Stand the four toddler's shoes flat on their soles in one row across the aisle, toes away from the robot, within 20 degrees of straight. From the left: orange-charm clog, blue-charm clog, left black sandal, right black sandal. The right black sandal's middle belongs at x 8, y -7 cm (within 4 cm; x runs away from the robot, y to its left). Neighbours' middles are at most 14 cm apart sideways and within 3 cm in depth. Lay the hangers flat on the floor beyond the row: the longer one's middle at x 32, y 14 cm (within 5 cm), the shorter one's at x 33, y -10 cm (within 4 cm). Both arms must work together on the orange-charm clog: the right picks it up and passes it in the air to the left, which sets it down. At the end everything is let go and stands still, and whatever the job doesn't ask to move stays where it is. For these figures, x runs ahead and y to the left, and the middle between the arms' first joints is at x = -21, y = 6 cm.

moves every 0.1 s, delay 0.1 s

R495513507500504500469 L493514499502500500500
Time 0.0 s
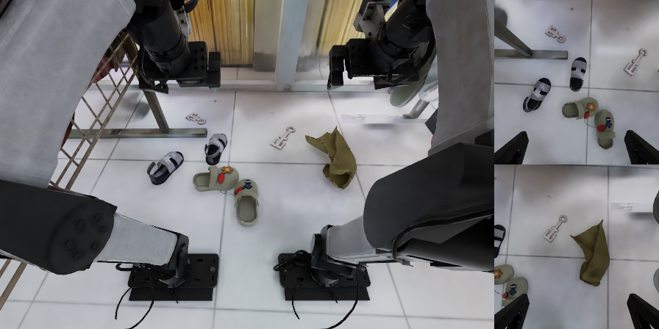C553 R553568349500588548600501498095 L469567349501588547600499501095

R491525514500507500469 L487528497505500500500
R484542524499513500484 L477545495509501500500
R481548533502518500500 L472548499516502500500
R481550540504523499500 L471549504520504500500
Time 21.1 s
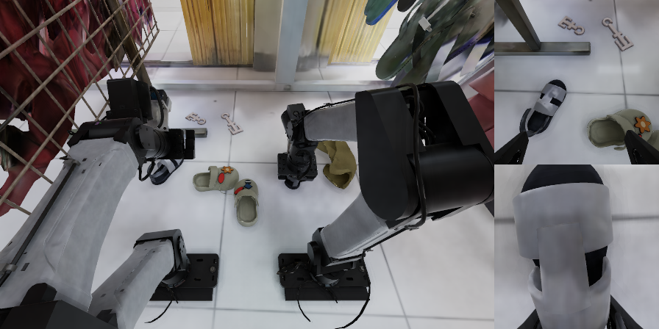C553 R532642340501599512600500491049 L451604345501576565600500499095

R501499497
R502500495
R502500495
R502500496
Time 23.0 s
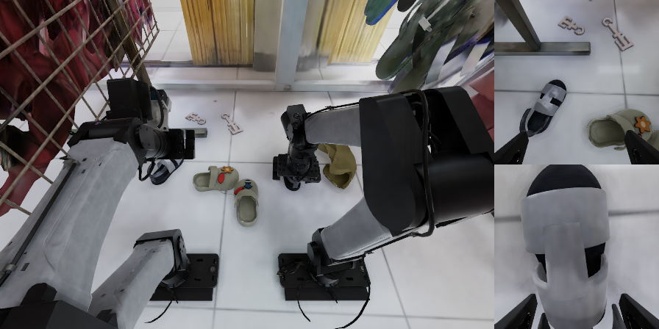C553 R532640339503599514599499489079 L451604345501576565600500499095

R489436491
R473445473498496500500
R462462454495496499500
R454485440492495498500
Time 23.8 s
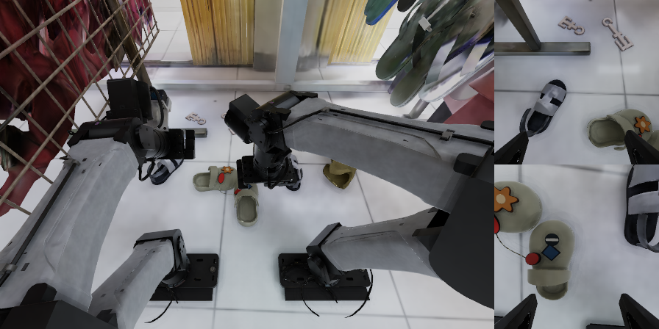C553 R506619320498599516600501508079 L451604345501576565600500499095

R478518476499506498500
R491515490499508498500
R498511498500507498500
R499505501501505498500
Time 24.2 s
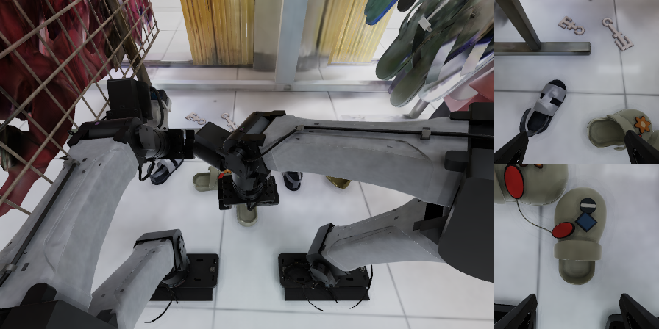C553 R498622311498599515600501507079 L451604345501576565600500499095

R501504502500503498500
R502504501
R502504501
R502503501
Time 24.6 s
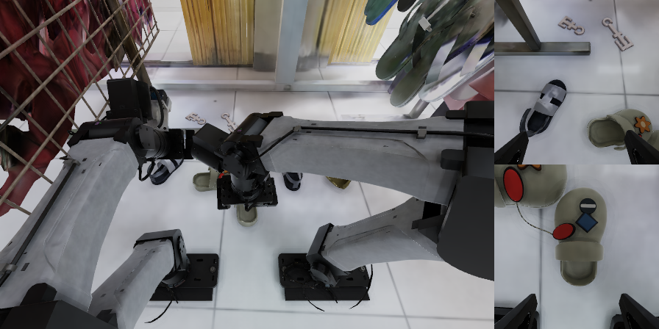C553 R498623312499599515600501504079 L451604345501576565600500499095

R502502501
hold
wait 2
R501513501501500499500
R501524502
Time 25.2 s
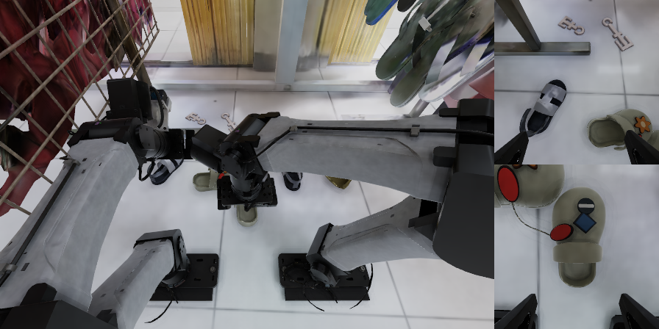C553 R498624312500599515600499504079 L451604345501576565600500499095

R501533502
R497533504501501501500
R494528506502501503500
R492524507503501504500
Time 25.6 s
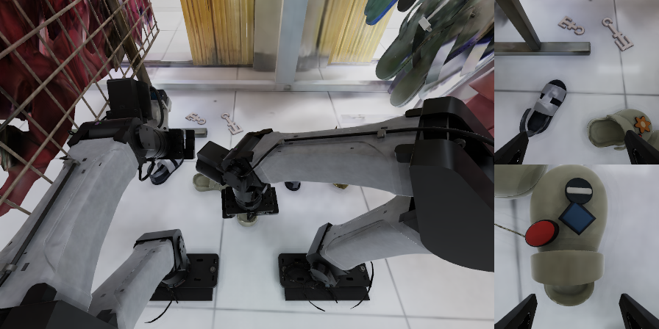C553 R500634311504599514600495504079 L451604345501576565600500499095

R492518507503500504500
R493514507502500503500
R494508506502500503500
R496504504
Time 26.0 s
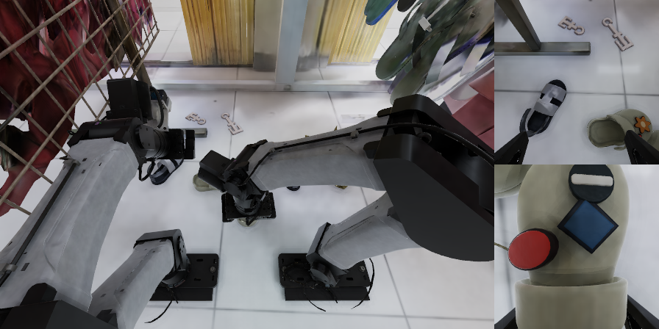C553 R499640312503599515600497503079 L451604345501576565600500499095

R498501502
R499500502
hold
hold
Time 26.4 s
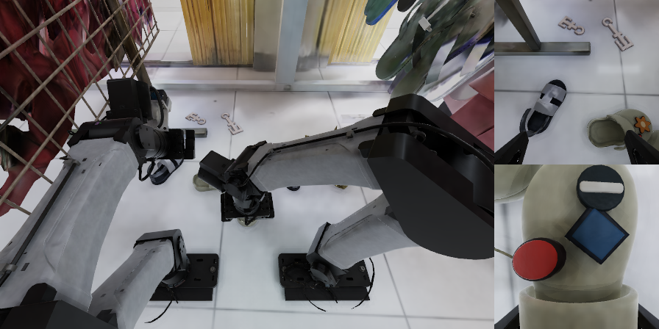C553 R498641313501599516600498503079 L451604345501576565600500499095

hold
hold
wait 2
R500499500500500500460
R499499500500500500460
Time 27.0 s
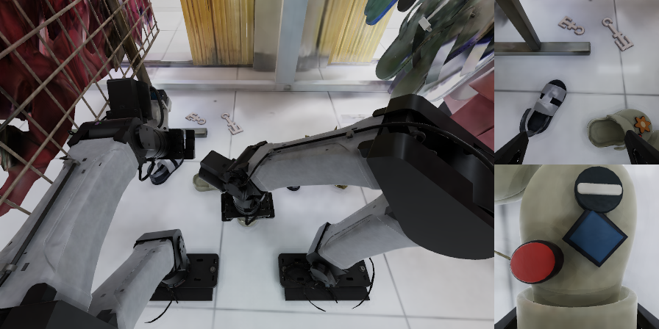C553 R498641313501599516600498503070 L451604345501576565600500499095

R500499500500500500469
R500500500500500500480
R500500500500500500480
R500500500500500500480
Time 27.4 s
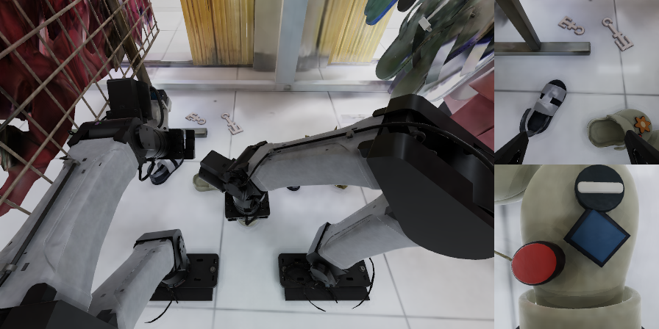C553 R498641313501599516600498503051 L451604345501576565600500499095

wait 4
R509490500
R519481500
R535482500500499500490
R546490498499497499490
R541507494497496497490
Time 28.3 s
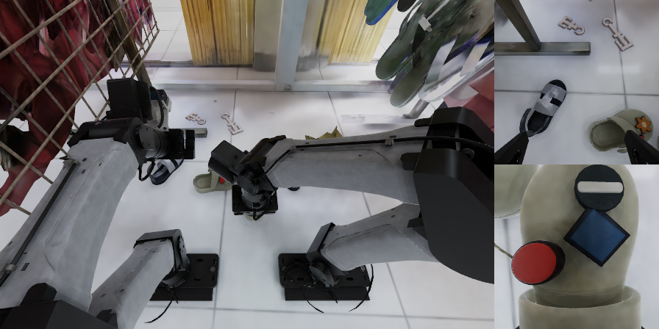C553 R504636315499598519600501501051 L451604345501576565600500499095

R528518491496495496490
R510515493496494498490
R501508496497496500490
R495502501499497502490
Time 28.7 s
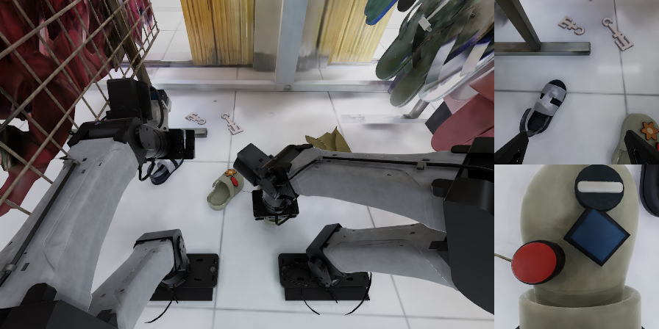C553 R515639313503599516600496503051 L451604345501576565600500499095

R495501501
R495501500
R496501499
R496501499
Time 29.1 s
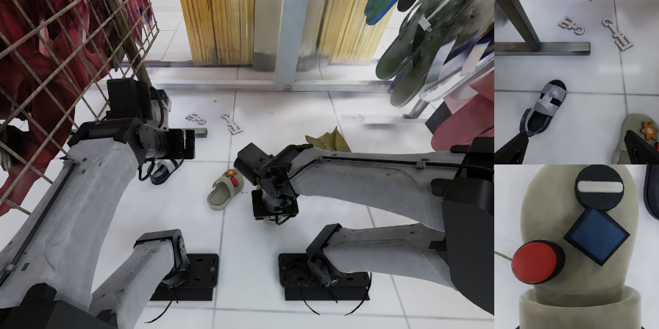C553 R514640313502599516600497504051 L451604345501576565600500499095

R497501500
R498500500
hold
hold
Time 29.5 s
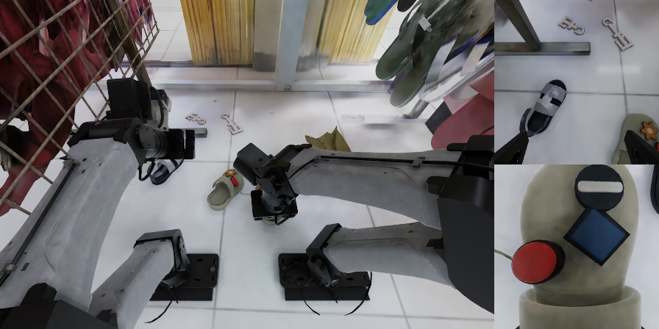C553 R514640313501599515600498505051 L451604345501576565600500499095

hold
hold
R500499501500500500538
R500499501500500500538
R500499501501500500527
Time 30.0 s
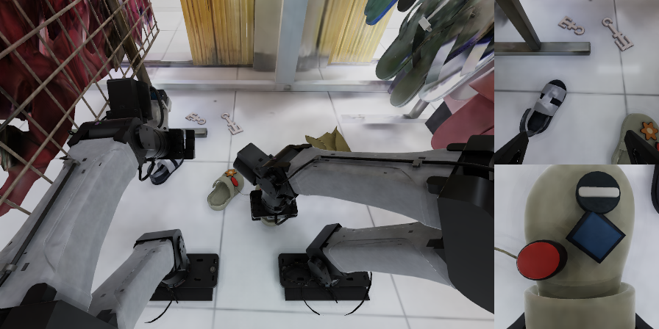C553 R514640313501599515600498505073 L451604345501576565600500499095

hold
hold
hold
R500484500
R500468499
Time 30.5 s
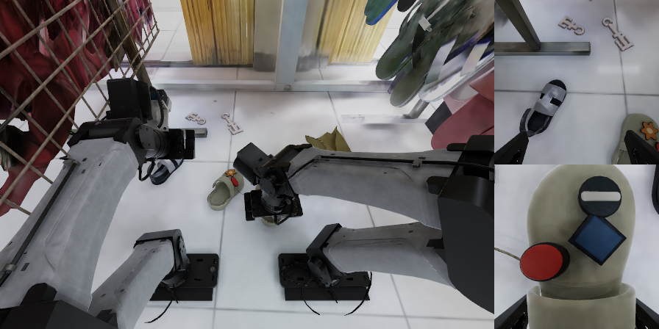C553 R513640313501599516600498505087 L451604345501576565600500499095

R492447507495506501500
R487435514489511501500
R475454527476522503500
R467479535466530504500
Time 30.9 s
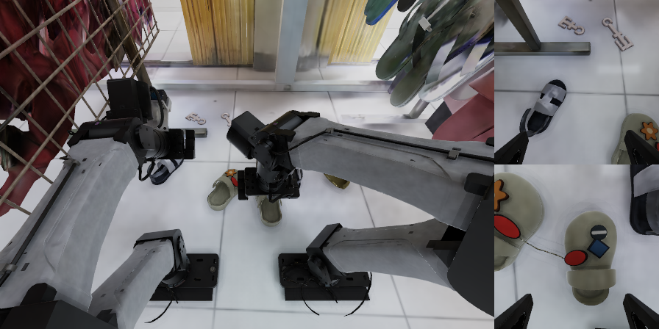C553 R508622320496599516600504499087 L451604345501576565600500499095

R460500538459536505500
R454504538458538508500
R459504527466533508500
R468506515471528507500
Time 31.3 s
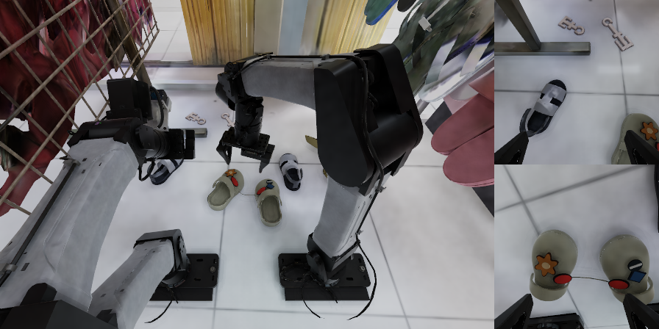C553 R495621340491598485593503464087 L451604345501576565600500499095

R483505496478518504500
R492501489484511501500
R498499486489506500500
R500499489492504499500
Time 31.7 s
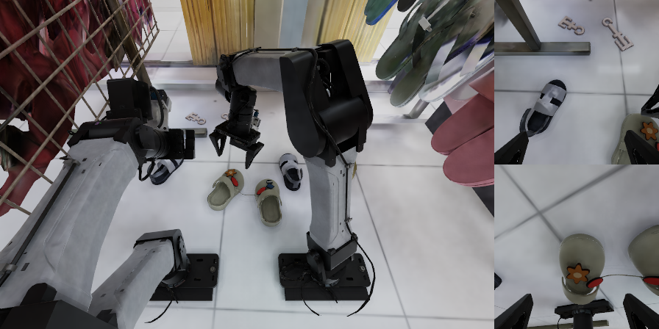C553 R489623344482594472586501448087 L451604345501576565600500499095

R501500491493503499500
R501500492494503499500
R501501494495502499500
R501502496497501499500
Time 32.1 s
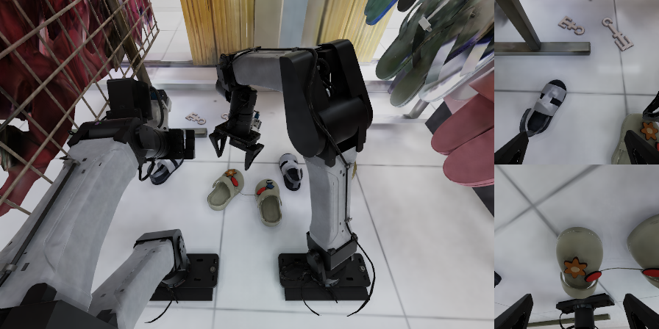C553 R489622342481593469584499446087 L451604345501576565600500499095

R501502498
hold
hold
hold
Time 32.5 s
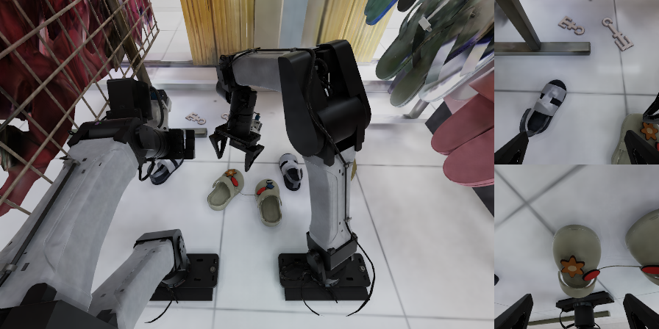C553 R489622341481592467584498446087 L451604345501576565600500499095

R498513497500499500500
R496525493500497500500
R495537491
R494541493
R491538496502498501500
R490533499503498502500
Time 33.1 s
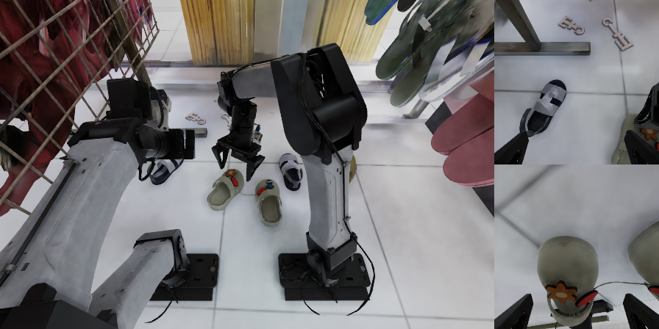C553 R489632338483592464584494446087 L451604345501576565600500499095

R491526500504499502500
R493522500503499502500
R494514500503499502500
R495509500502499502500
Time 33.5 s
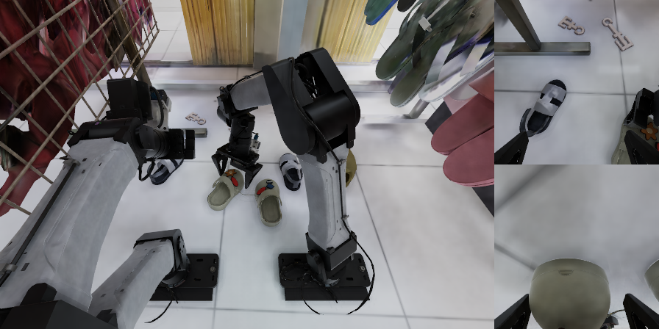C553 R488639338482592465584496446087 L451604345501576565600500499095

R496506499
R497505498
R497505497
R498505496
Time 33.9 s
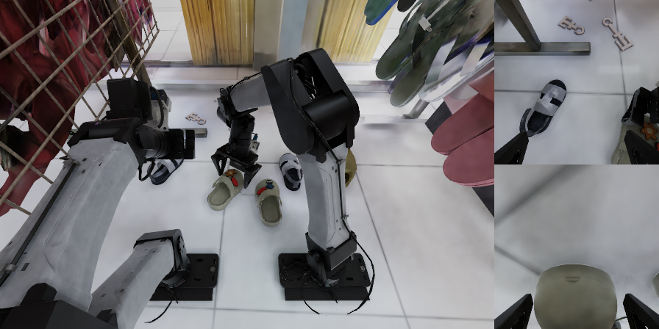C553 R488640339481592466584497446087 L451604345501576565600500499095

R498504497
R498502498
hold
hold
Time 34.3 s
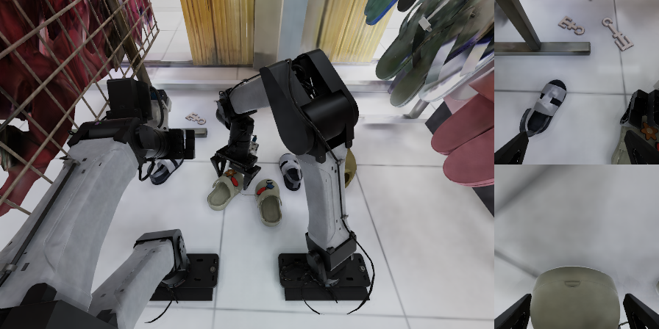C553 R487641338481592466585498447087 L451604345501576565600500499095

hold
hold
R500500499500500499460 L500500500500500500487
R500500499500500499460 L500500500500500500487
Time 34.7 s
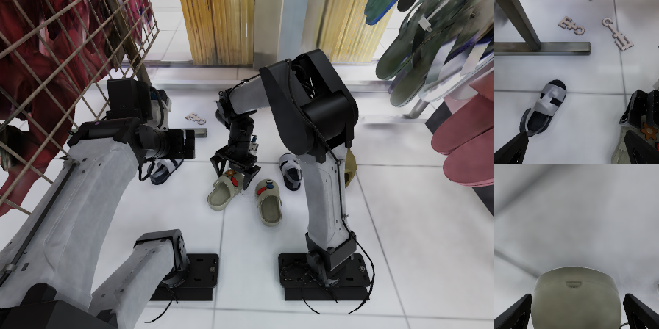C553 R487641338481592466585498447078 L451604345501576565600500499092

R501500499500500499476 L500500500500500500493
R502500500500500499482
R502500500500499499482
R502499500500499499482
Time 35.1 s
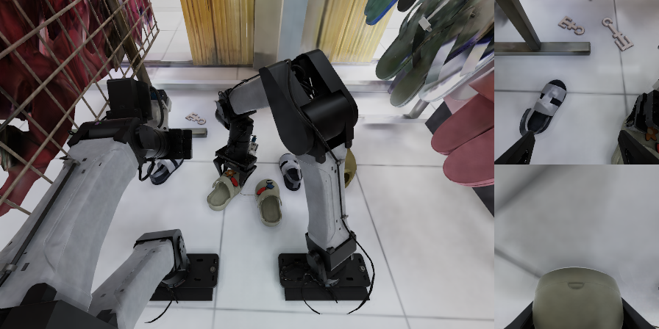C553 R487641338481592466585498447063 L451604345501576565600500499082

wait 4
R500488501500501500490 L506504491498509501500
R499477502 L513507483496518502500
R495467508500507500490 L523514469492533503500
R491459515501512501490 L532520457489544503500
R489463517502516502490 L537526453487549503500
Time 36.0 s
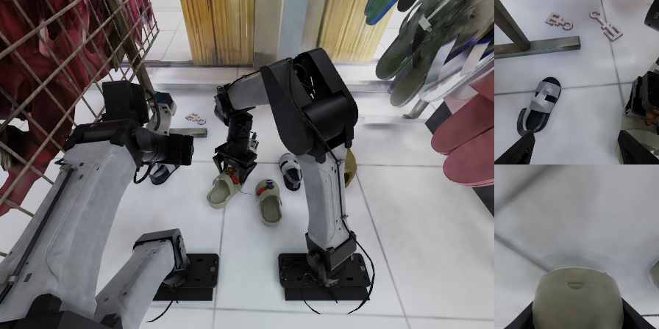C553 R487637339483592465584495445063 L454605341510578562598502482082

R489469517501518502490 L541528453487551503500
R492478510501514502490 L538529464490542501500
R493482507501510503490 L533531474492532500500
R495487505501506503490 L523523483494521499500
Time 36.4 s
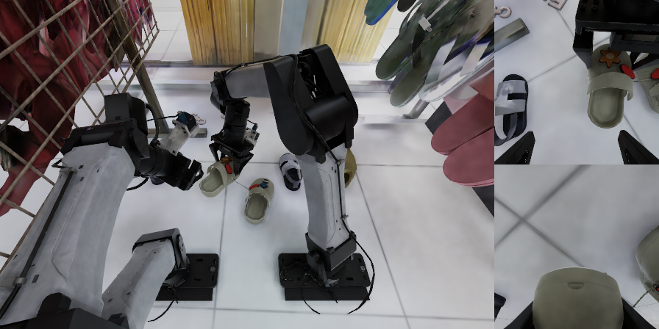C553 R484631342480593468577494436063 L463612331528584546583503444082

R496487505501504504490 L514513490496512498500
R495487505502503504490 L508505495499506498500
R494488506502503505490 L507503495499504498500
R495489505502503504490 L506503495499503498500
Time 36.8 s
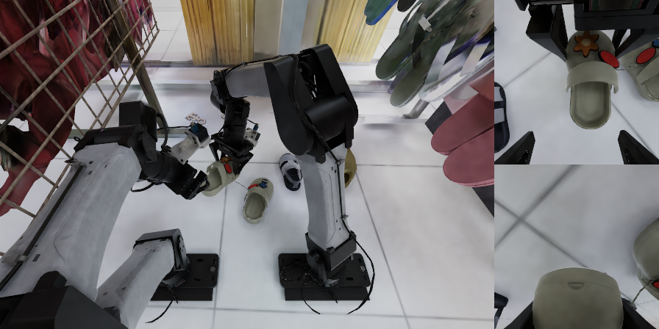C553 R484630342480593468575493434063 L466616329532587538576500435082

R497490504502502504490 L506503495499503497500
R498492504503501503490 L505502496499503498500
R499495503 L504501497
R499499502 L502501497
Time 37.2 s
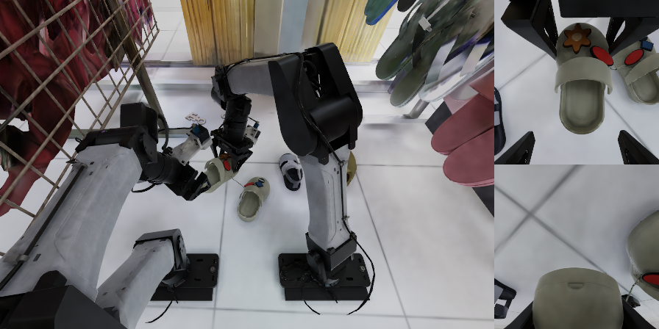C553 R483628343476592470574497432063 L467617328534586537574499433082

R499502501 L501501497
R499503501 L501501498
R500503501
R500502500
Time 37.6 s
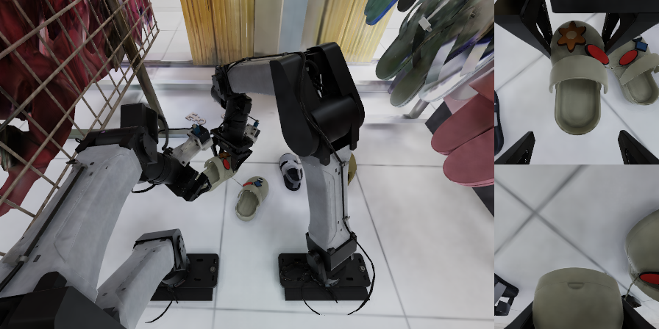C553 R483627344476592471574498432063 L468617328535586537573499432082

R501502499
R501502499
R501502499
R501502498
R501502498
R501502499
R501502499
R501502499
R501502499
R501502499
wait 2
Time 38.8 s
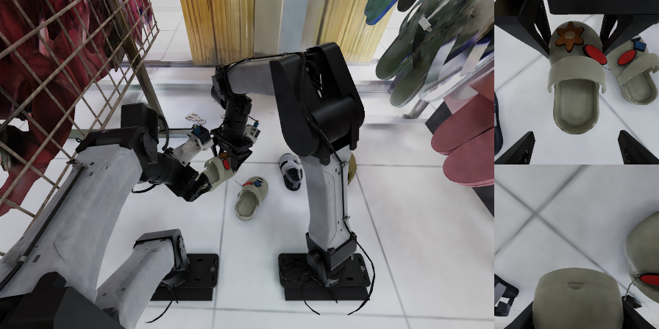C553 R483628344476592471574498432063 L468617328536586536573499432082

hold
L504510505
L509520511501499500500
L510525514
L507521519503497501500
L501509519505496501500
